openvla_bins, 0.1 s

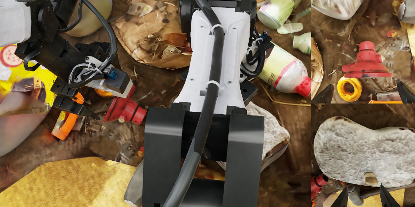R 101 11 746, 10 48 87, 69 60 -41, 46. L -93 -20 833, 53 46 71, -42 87 -25, 92. Camera 781, -10 -48 -87

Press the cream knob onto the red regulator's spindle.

129 130 131 128 128 129 128 129 130 131 128 128 128 255
